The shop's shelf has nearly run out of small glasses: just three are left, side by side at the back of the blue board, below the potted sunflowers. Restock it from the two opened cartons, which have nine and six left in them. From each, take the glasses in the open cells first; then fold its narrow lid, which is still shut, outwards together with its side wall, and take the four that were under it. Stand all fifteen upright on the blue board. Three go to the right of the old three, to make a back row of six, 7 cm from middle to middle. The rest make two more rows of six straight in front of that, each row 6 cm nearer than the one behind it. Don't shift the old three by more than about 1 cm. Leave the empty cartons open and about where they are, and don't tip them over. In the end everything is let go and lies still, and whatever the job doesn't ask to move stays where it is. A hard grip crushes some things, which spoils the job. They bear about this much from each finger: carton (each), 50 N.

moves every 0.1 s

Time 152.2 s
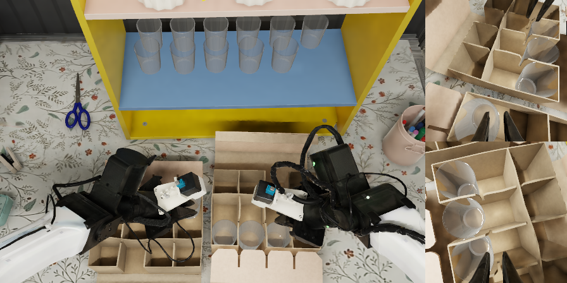C562 R529697310451586516528498596014 L488700315573566518525499403015

R502517494496501498500 L503506503
R502515494496501498500 L502506502
R502515494496501498500 L501506501
R502514494496501498500 L501505501
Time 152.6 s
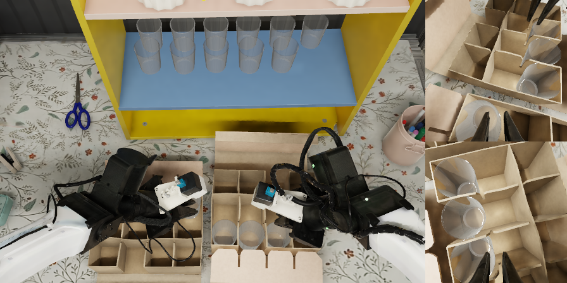C562 R529698310451586516528498596014 L489700316573566518525499403015

R502513495496500498500 L501506500
R502512495496500498500 L500506500
R502512494496500497500 L500505499
R502511495496500498500 L498504498
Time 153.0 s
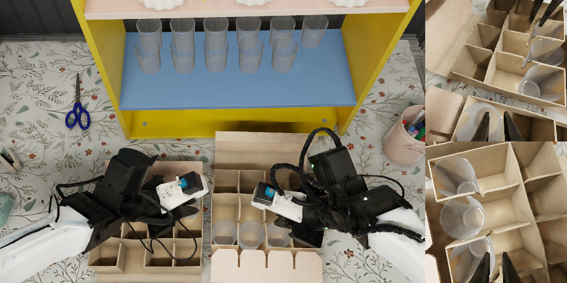C562 R529699310451586516528499596014 L489700316573565520526500403015

R502510495497500498500 L498504498
R502507496497500498500 L499503498
R501503498
hold
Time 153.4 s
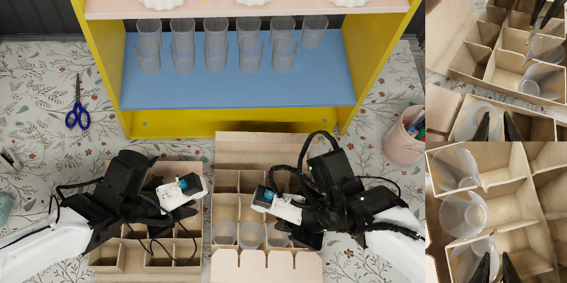C562 R530702309453587513528501596014 L489701316573566519526500404015

hold
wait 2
R500499500500501500495 L500500499499500500494
R499498500500501500495 L500500499499500500494
R499498500500501500493 L500500499499500500493
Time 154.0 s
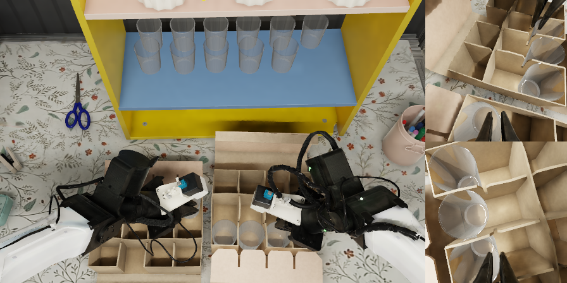C562 R530702309453587513529501596007 L489701316573565519526500403007

R499498501500500500494 L499500499499500500494
R500498501500500500495 L498501500499499501495
R500498501500500500495 L498501499499499501495
R500494501500500500495 L498497499498499501495
R499489500500500500504 L498492499498499501504
R499480500 L498483498
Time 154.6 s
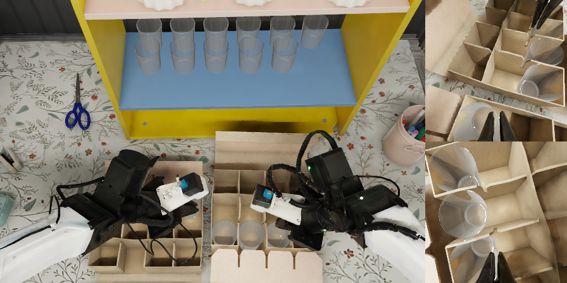C562 R530701309454588512529502596005 L489701316573566519526499403005

R499472500 L498473498
R499464500 L499461498
R499459499 L501451501
R500454498 L501440502502501499500
